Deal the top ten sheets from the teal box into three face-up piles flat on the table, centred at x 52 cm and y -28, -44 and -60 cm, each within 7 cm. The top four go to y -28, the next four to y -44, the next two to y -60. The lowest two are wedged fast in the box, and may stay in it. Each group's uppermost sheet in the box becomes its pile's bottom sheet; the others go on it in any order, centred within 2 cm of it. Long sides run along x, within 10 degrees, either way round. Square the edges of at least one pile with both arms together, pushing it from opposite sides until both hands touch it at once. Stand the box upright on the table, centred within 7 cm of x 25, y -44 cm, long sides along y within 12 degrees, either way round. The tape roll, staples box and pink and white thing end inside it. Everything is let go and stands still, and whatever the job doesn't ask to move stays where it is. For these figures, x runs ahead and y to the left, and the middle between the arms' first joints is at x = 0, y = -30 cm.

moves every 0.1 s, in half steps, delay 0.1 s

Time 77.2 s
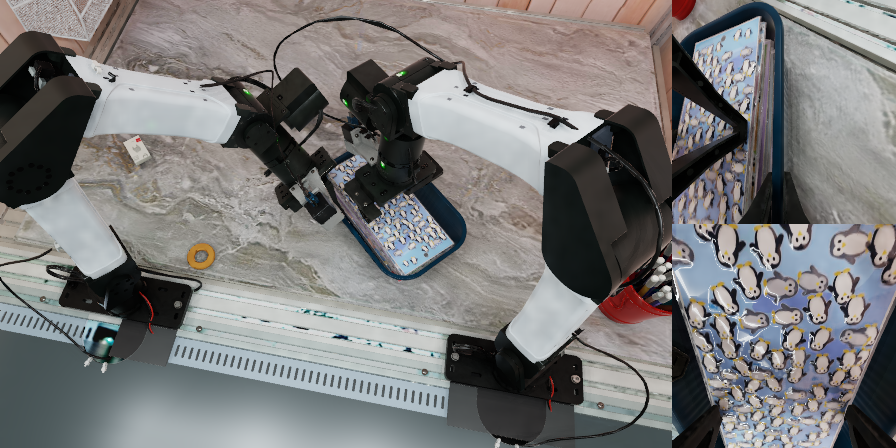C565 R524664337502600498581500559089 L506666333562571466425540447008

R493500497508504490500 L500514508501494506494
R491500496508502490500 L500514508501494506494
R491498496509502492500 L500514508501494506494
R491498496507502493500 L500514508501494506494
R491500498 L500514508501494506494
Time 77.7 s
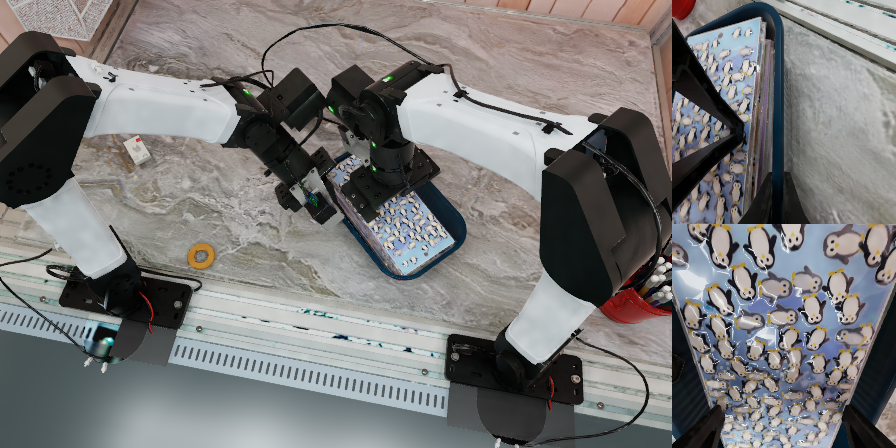C565 R524663338510599504581490558086 L506666333562571466425540447008

R491502498 L500514508501494506494
R491504498 L500514508501494506494
R491504498 L500514508501494506494
R491504498 L500514508501494506494
R491504498 L500514510501494506494
R491504498 L500514508501494506494
R491504498 L500514508501494506494
R489498494499500506500 L502514510501494506494
R486492493500500508500 L502514512501494506494
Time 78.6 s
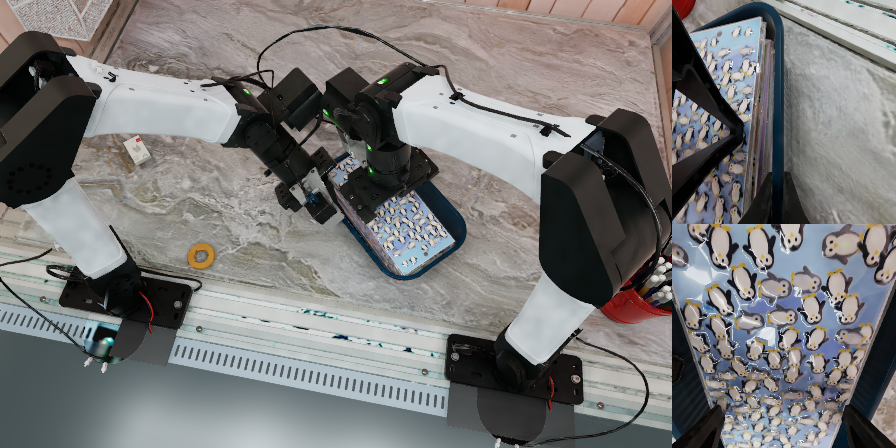C565 R524663337512599506581487557086 L506666333561571466425539447008

R484484491499498513495 L502514512501494506494
R479476488498498519495 L502514512501494506494
R477470488495498526491 L502514512501492506494
R475462489494498532494 L505514513501492506494
R475460489492498538488 L505514513501492506494
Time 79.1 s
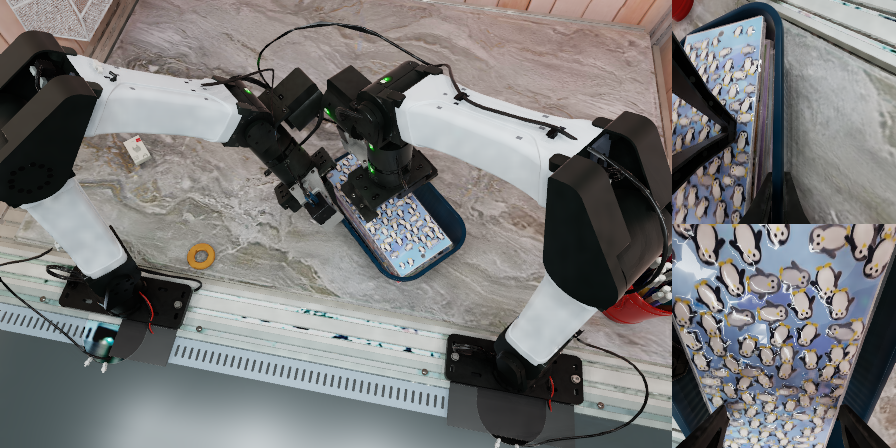C565 R522661336507600503582493557078 L506666333561571465424539447008

R495458503497500535491 L505514513501492506494
R506458511499502537486 L502514512503492505494
R513460516502504538491 L502514512503492505494
R517466513503504542485 L500514512503492505494
R516474509503504544489 L500514512503492505494
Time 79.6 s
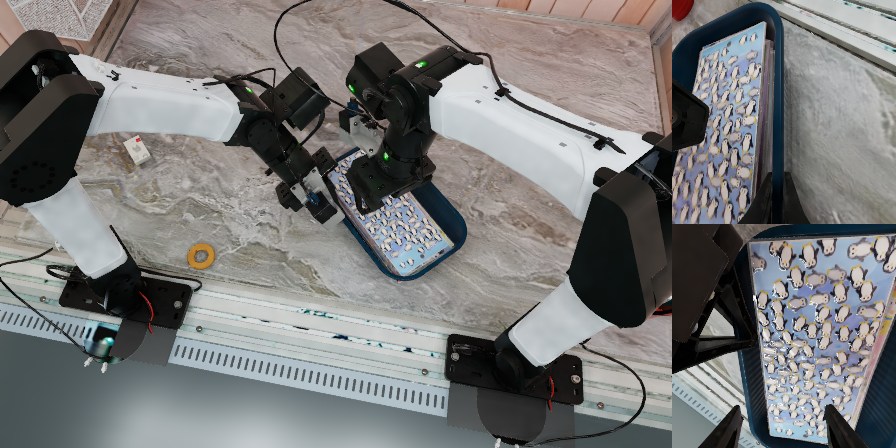C565 R518653333477597495581522555055 L506666333561571465424539447008

R512478508504506548485 L500514512503492505494
R506480511504508550491 L500514512503492505494
R505482513502508551487 L500514510503492505494
R506484517502510551491 L498514509503492505494
R508488517501510547490 L495514507503492505494
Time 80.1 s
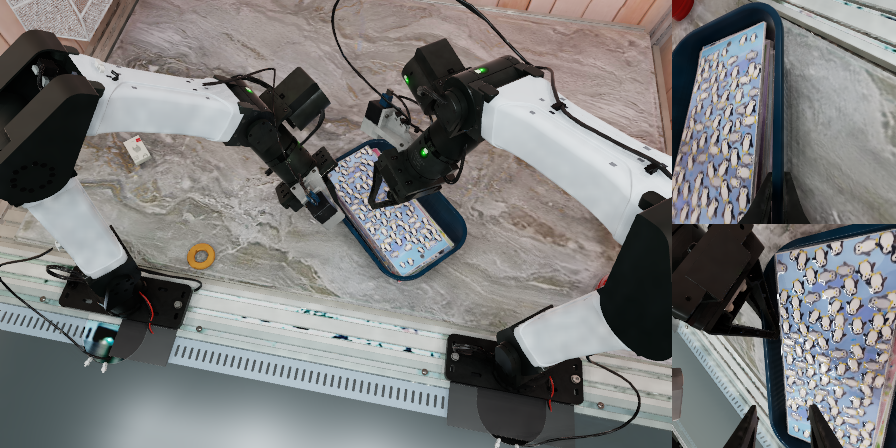C565 R519651332448585492574549546032 L506666333561571465424539447008

R509490514503510546495 L493514506503492505494
R510492516503508536491 L493514507503492505494
R512494520504504528493 L493514507503492505494
R517498523510502516484 L493514506503492505494
R523510522511500506488 L493514506503492505494
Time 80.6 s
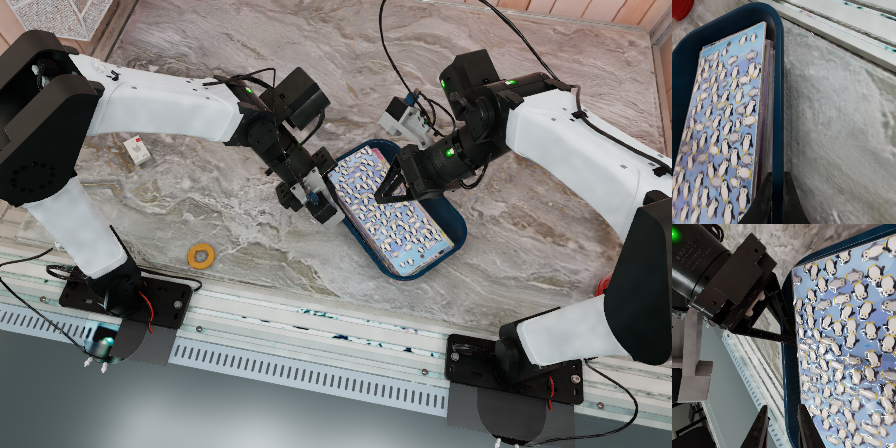C565 R519649332430570491562567539015 L506666333561571465424539447008

R525518521510502498485 L493514507503492505494
R524522519507502496491 L493514507501492506494
R526514519507502494500 L493514507503492505494
R529504521507502496500 L493514506503492505494
R538486525504502499500 L493514506503492505494
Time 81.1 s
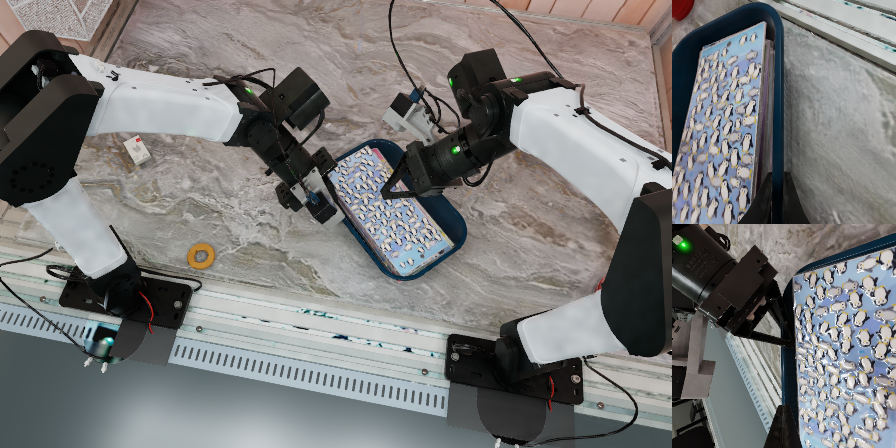C565 R520649334429569491561568541000 L506666333561571465425539447008

R543474530502504502500 L493514507501492506494
R543470532503502504500 L493514507501492506494
R539478521500500502500 L493514506501492506494
R537486513496500503500 L495514505501492506494
R535492509 L495514505501492506494
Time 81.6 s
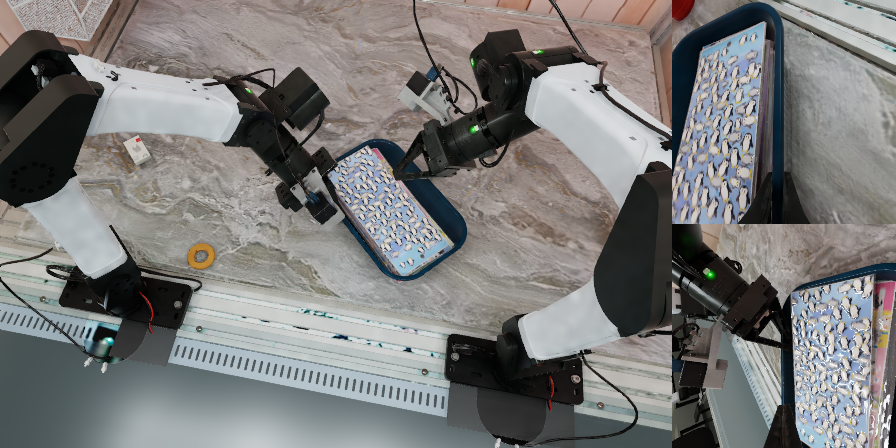C565 R524643339425566492558571540000 L506666333561571465425539447008

R535494511496500503500 L493514506501492506494
R533496512 L493514507503492505494
R531496512498500502500 L493514507501492506494
R531496510498502502500 L493514506501492506494
R529498510 L493514506501492506494
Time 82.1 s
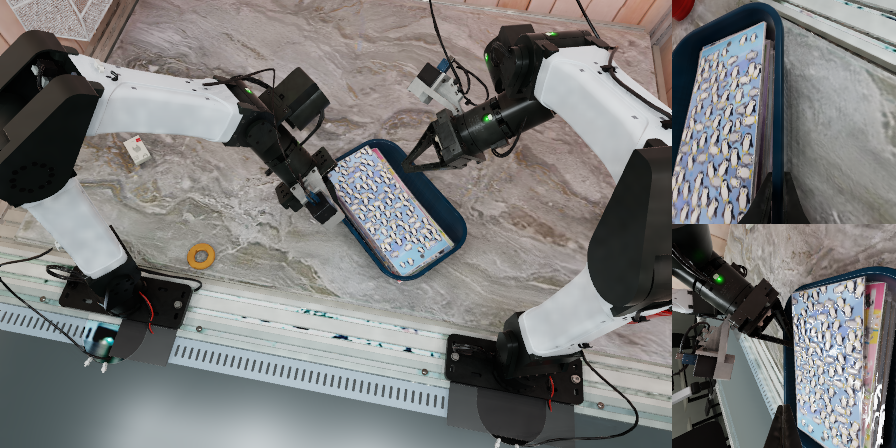C565 R527641341423563489555574538000 L506666333561571465425539447008

R526500507 L493514506501492506494
R522502506 L493514506501492506494
R521504504 L493514506503492505494
R520506506 L493514506503492505494
R520506508 L493514506501492506494
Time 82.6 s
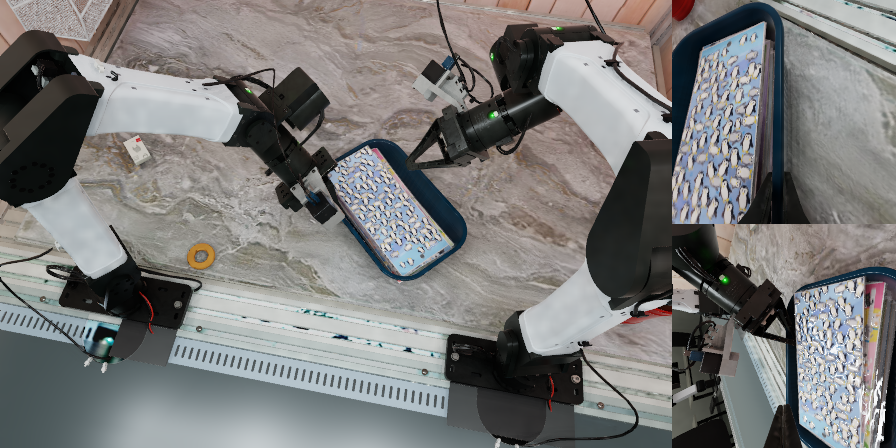C565 R528640341422562489554575537000 L506666333561571465425539447008

R520506508 L493514507501492506494
R520506508 L493514507501492506494
R520506508 L493514506501492506494
R520506508 L495514505501492506494
R520508508 L495514505501492506494
R518508507 L493514506501492506494
R513506503 L493514507501492506494
R509506502 L493514507501492506494
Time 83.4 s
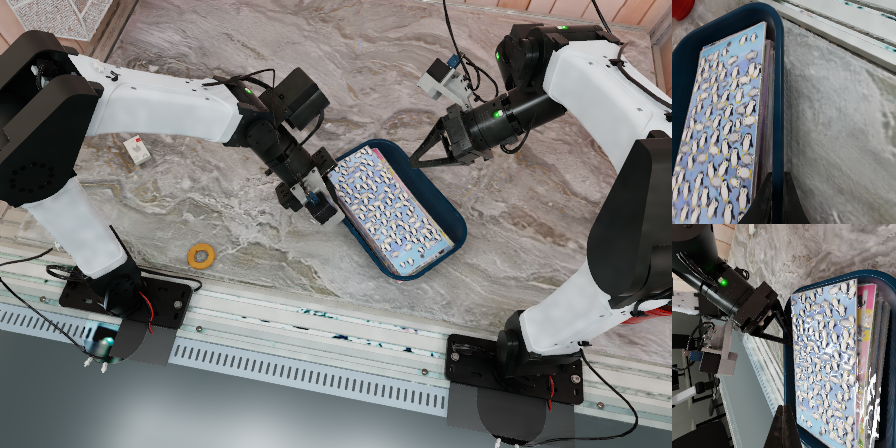C565 R529640341422562490555575537000 L506666333561571465425539447008

R508506500 L493514506501492506494
R509506502 L495514505501492506494
R508508500 L495514505501492506494
R508506500 L493514506501492506494
R509506502 L493514506501492506494
R509506502 L493514506501492506494
R508508500 L493514506501492506494
R508508500 L493514506501492506494
R508508500 L493514506501492506494
R508508500 L493514506501492506494
R508508500 L493514506501492506494
R508508500 L493514506501492506494
R508506500 L493514506503492505494
R506506501 L493514506501492506494
R504504499 L493514506501492506494
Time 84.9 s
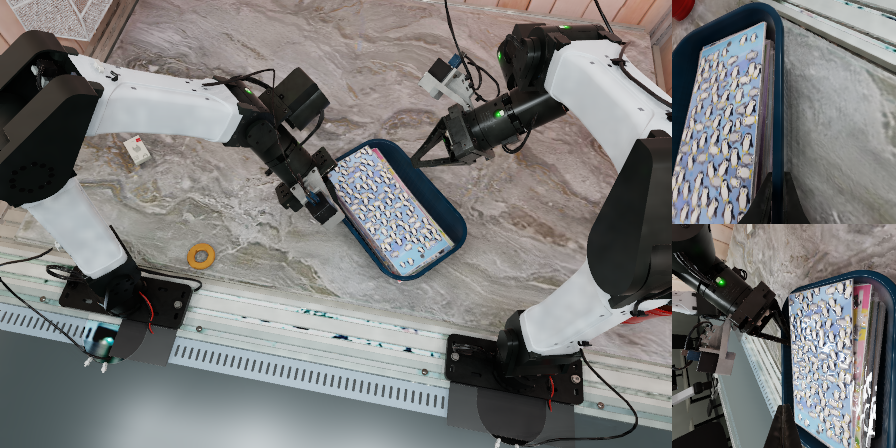C565 R530641342422562491555574537000 L506666333561571465425539447008

R502504498 L493514506501492506494
L493514506501492506494
R499526515494490493518 L493514507503492505494
R496548531489480486518 L493514506501492506494
R493564546485472479531 L493514506501492506494
R492564540485470477519 L493514506501492506494
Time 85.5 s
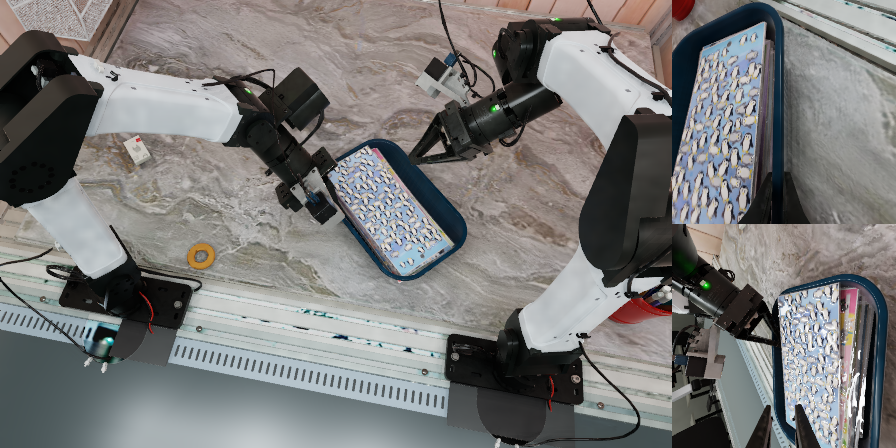C565 R531647348426565483557574537025 L506666333561571465425539447008

R494542520490476482510 L493514506501492506494
R490534502491480486505 L493514506501492506494
R488532492491484487505 L493514506503492505494
R482534491491484487500 L493514506501492506494
R482532493492486489500 L493514506501492506494
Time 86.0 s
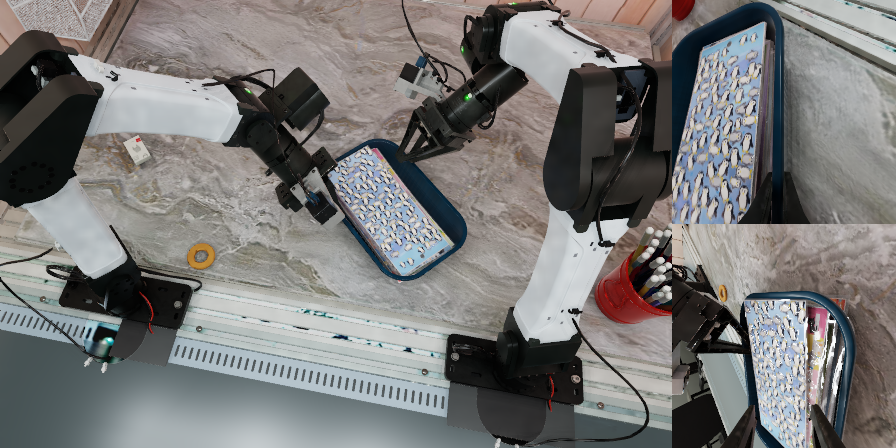C565 R528655352435570471558570540040 L506666333561571465425539447008

R487526495492490491500 L493514507501492506494
R493514495494492493500 L493514506501492506494
R492512491495494495500 L493514506501492506494
R492512489495494497500 L493514506501492506494
R487516486495494497500 L493514506501492506494
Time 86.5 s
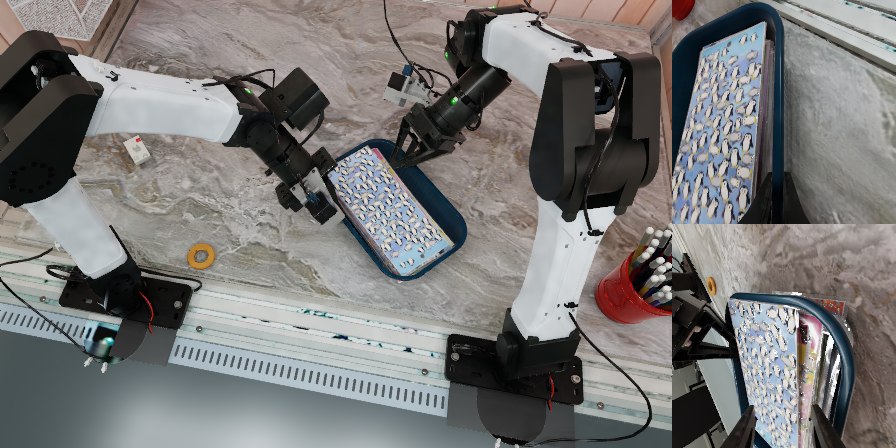C565 R527659352438572468559569541040 L506666333561571465425539447008

R487520486495496497500 L493514506501492506494
R489520486495496497500 L495514505501492506494
R491518487495498497500 L493514506501492506494
R494514489493498497500 L493514506503492505494
R494514489493498497500 L493514506503492505494
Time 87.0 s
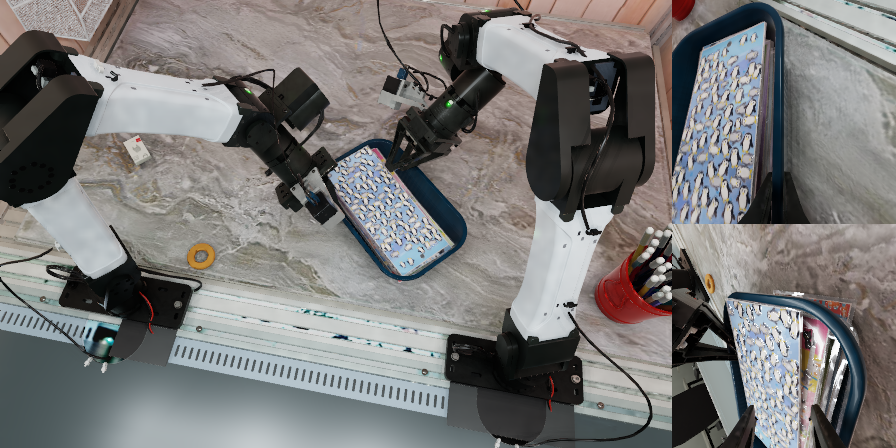C565 R526660351439572467558569542040 L506666333561571465425539447008

R496512489493498497500 L493514506501492506494
R496510489495498497500 L493514507501492506494
R494508489495498497500 L493514507501492506494
R494508489495498497500 L493514506501492506494
R494508489495498497500 L493514506501494506494
R496508489495498497500 L493514506501494506494
R496508491 L493514506501494506494
R496508491 L495514503501494506494
R498508492 L495514505501494506494
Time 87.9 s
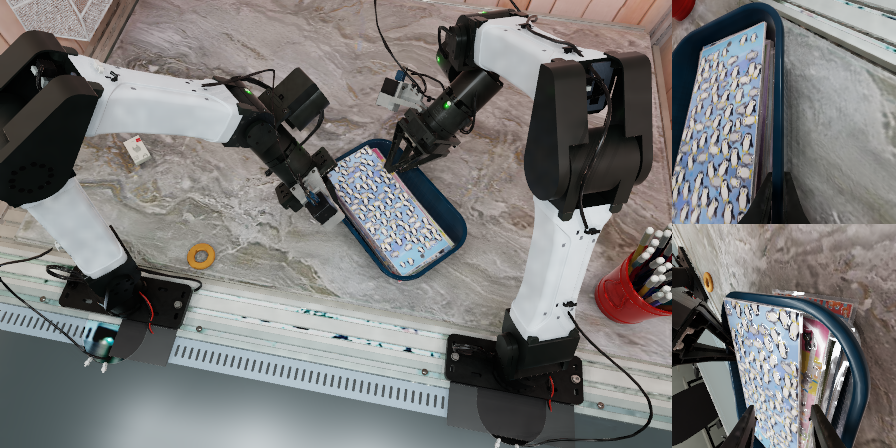C565 R525661351440572465559569542040 L506666333561571465425539447008

R498508492 L495514505501494506494
R498508492 L493514506501492506494
R496508493 L493514506501494506494
R496508493 L493514506501492506494
R498506492 L495514505501494506494
R498506492 L495514505501494506494
R499506494 L493514506501492506494
R499504494 L493514506501492506494
R499504494 L493514506501494506494
R499504494 L493514506501494506494
R499504494 L495514505501494506494
R499504494 L495514505501494506494
R499504494 L495514505501494506494
R496510493 L493514506501494506494
R492514489 L493514506501494506494
R493512493 L495514505501494506494
R491508496 L495514503501494506494
R489502498 L495514505501494506494
